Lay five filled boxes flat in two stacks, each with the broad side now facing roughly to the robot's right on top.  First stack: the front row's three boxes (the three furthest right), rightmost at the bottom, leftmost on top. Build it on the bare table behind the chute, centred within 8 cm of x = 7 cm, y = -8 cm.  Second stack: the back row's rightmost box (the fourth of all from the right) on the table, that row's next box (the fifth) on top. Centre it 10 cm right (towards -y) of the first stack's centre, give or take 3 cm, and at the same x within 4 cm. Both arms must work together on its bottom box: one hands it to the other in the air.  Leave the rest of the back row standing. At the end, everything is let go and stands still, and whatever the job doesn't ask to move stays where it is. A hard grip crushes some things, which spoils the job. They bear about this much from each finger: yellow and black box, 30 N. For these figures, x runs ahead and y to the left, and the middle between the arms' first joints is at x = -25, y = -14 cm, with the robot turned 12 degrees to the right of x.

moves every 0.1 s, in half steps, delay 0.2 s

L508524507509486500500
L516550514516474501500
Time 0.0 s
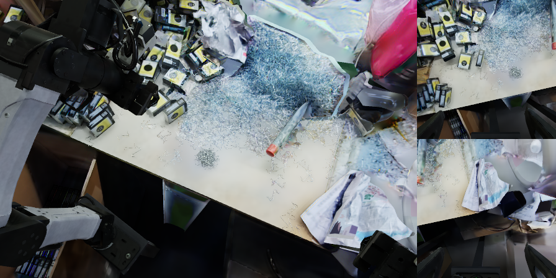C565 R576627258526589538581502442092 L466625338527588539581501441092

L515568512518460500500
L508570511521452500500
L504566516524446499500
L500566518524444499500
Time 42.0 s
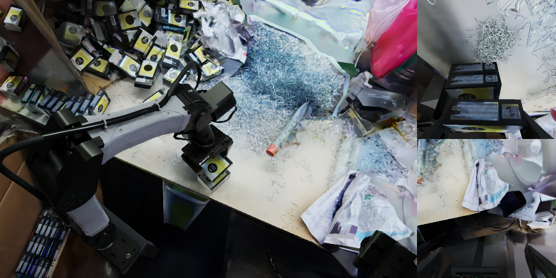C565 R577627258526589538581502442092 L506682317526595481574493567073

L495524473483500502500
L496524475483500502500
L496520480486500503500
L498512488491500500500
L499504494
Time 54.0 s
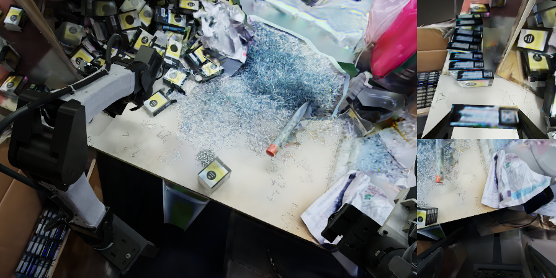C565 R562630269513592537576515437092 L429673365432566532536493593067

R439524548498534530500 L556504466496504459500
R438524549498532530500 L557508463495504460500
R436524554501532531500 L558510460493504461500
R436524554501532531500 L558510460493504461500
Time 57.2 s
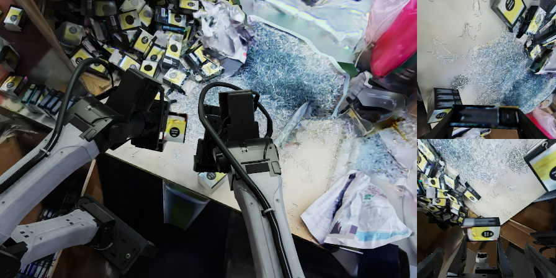C565 R496650325459577549485548413092 L477659335531586541516452587067

R490518498495500503500 L516518487490504494500
R490518498495500503500 L514520488490504494500
R490518498495500503500 L512520489490504494500
R490518498495500503500 L511518490491504496500
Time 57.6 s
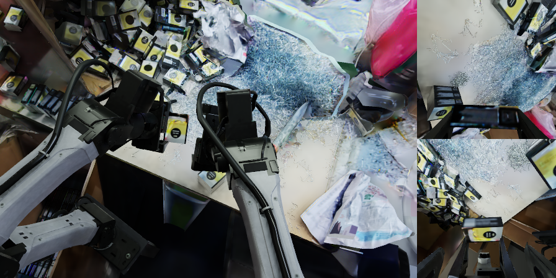C565 R495650325458576550484547414092 L478659334533585541515453587067

R492516498 L509512495495504498500
R496510497 L505508497
R499504498 L502508499
L500504500
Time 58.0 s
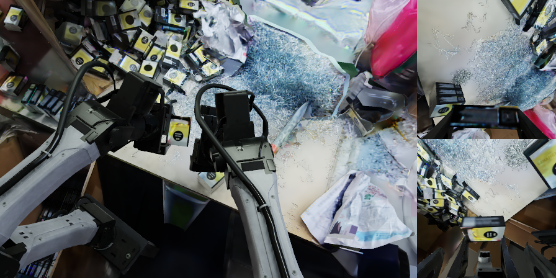C565 R494652325458577548483545412092 L479661333535586538515455588067

hold
hold
hold
hold
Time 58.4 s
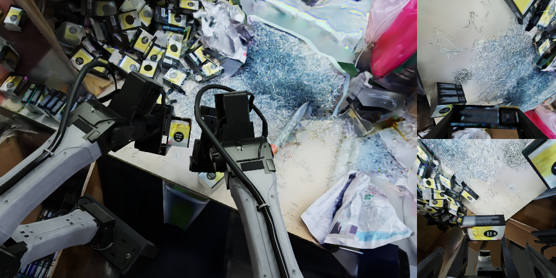C565 R494653325458577548483545412092 L479661333535586537516456588067

R484512513502500499500
R469522523503498496500
R463532524
R476526519500500496500
R489514522504504495500
R497506524505504497500
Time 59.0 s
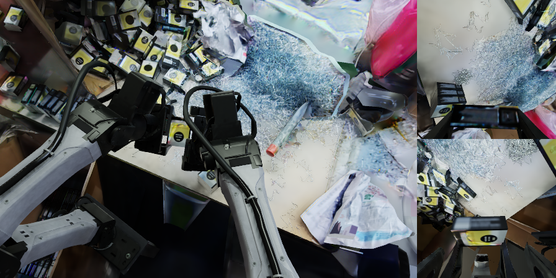C565 R488658327456577546486544411092 L479661333535586537516456588067

R497514520503504496500
R498518517
R500508513503504496500
R502506512
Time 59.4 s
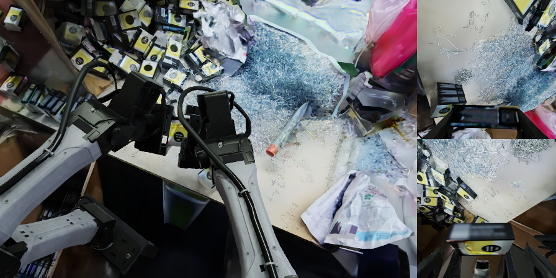C565 R486660329456576547485546412092 L479661333535586537516456588067

R502508512
R500514513
R499520512
R500514509500504496495
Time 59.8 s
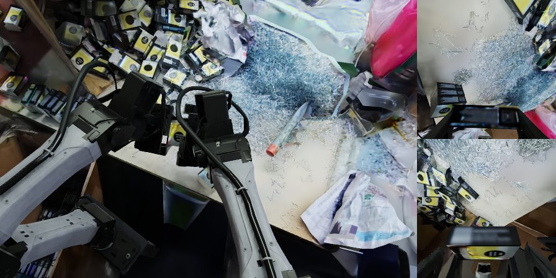C565 R485661331456576548485547413092 L479661333535586537516456588067

R504506507500504496495
R506504506500504496494
R507502505500502496494
R507502505500502496494
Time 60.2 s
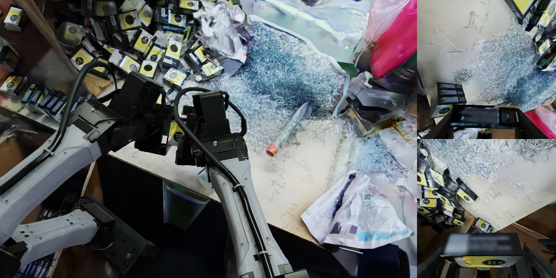C565 R485662331456576548485547413086 L479661333535586537516456588067

R506500506501502497494
R506498506501502497494
R505496504501502497494
R502494504502500499494
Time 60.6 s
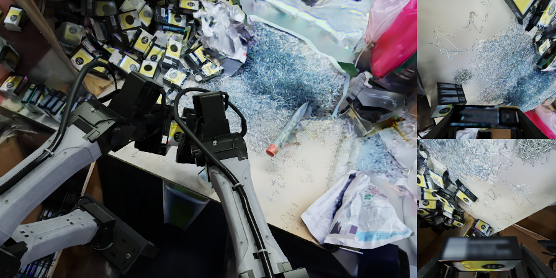C565 R485663332457576548485546413077 L479661333535586537516456588067

R502494504502500499494
R501496502500500500494
R501496502500500500495
R501496502502500499495
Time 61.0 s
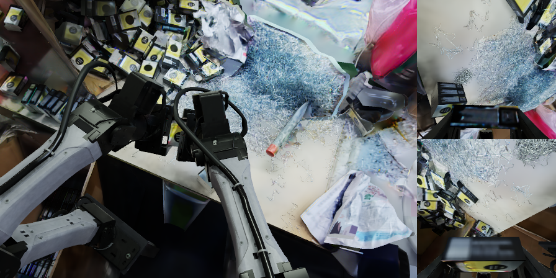C565 R486663332458577548485547413072 L480661332536586536516456588067

R501496502503500501507
R501496502
hold
hold
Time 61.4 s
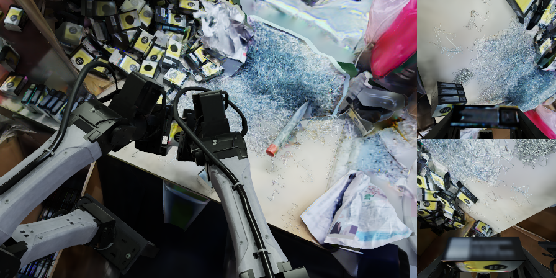C565 R486663332458577548485547413072 L480661332536586536516456588067

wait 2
L500500500500500500525
L500500500500500500525
L500500500500500500514
R500500496
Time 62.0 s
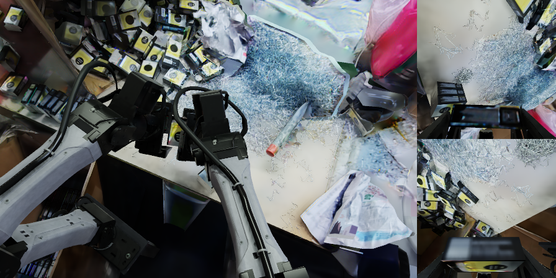C565 R486663333458576549485548413072 L480661333536586537516456588090

R500500496
R500502496
R500502496 L487474489
R500502496 L477448478
L481440481
R527500486491508500500 L472462508507498510500
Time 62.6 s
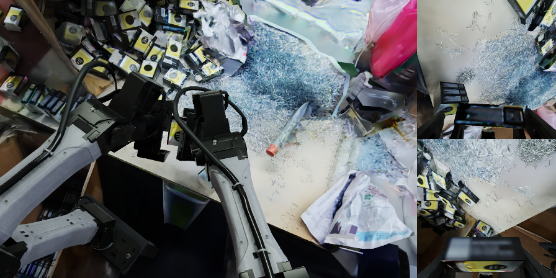C565 R486663332458577549485547413072 L478660330534588534517459589091

R553502472484516499500 L457500525503496528500
R572502462478522501500 L443524537500494543500
R587492463480528501500 L437530544502494551500
R588486465480528501500 L434526546505494552500
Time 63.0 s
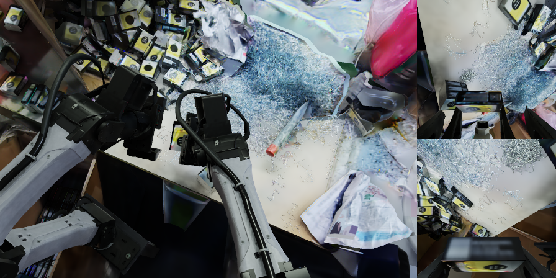C565 R490667328461582543482539410072 L473656331526590536520459589091

R584488462480528501500 L429524546506494554500
R582492463480526501500 L427524546506494554500
R584494462480528501500 L427526546505494556500
R583496461479528500500 L425526546505494556500
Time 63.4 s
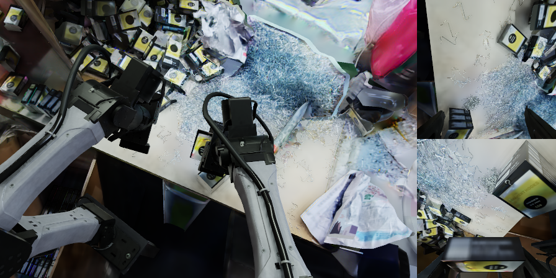C565 R504667322467587537469527409072 L464661338502593537527464589091

R583496461479528500500 L425526546503492557500
R581498461479526500500 L424526545503492557500
R581496464479526500500 L425526546505492556500
R573498471481526499500 L426528548505494556500
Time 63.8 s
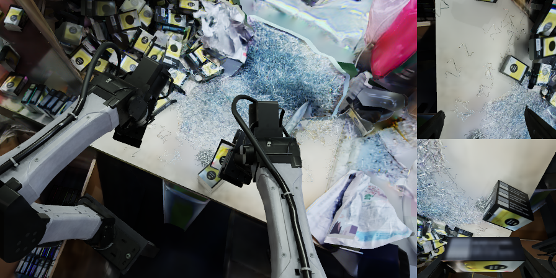C565 R517668314471591528457514411072 L454667344475590536534473590091

R564498480483528498500 L421532544504494559500
R558506485485524497500 L420538538500494561500
R557516488486524499500 L418542532499494562500
R553542490490516498500 L418544530498494560500
